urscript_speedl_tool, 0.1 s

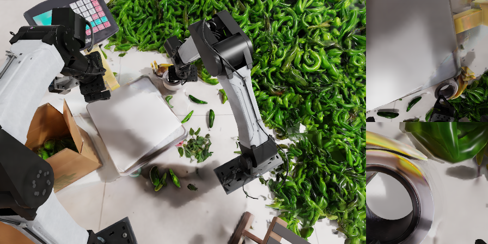R -4 760 521, 0 95 30, 100 0 2, 76. L -249 519 336, 2 97 25, -28 -24 93, 87. Camera 830, -1 93 38, 100 1 0

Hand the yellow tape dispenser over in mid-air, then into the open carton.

speedl(in_tool([0.006, -0.002, 0.003, 0.01, 0.04, -0.05]), a=5) # right
rq_move(50) # right
speedl(in_tool([0.011, -0.150, 0.062, 0.80, 0.27, 0.33]), a=5) # left
rq_move(19) # left
